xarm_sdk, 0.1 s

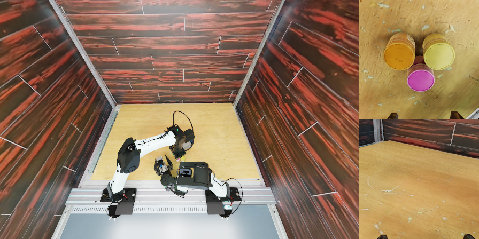R 196 65 85, 93 37 -7, 38 -92 12, 62. L 218 -39 89, -2 3 -100, -86 -50 1, 44. Camera -112 -56 884, 62 0 -79, 0 -100 0
right.set_servo_cartesian([196.3, 65.3, 85.1, 119.4, -82.0, 82.8])
right.set_gripper_position(578)
left.set_servo_cartesian([217.5, -39.3, 89.2, 179.6, 2.1, -59.8])
left.set_gripper_position(415)

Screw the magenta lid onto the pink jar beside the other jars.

right.set_gripper_position(580)
left.set_servo_cartesian([219.4, -39.1, 99.2, 179.6, 0.6, -59.8])
left.set_gripper_position(421)
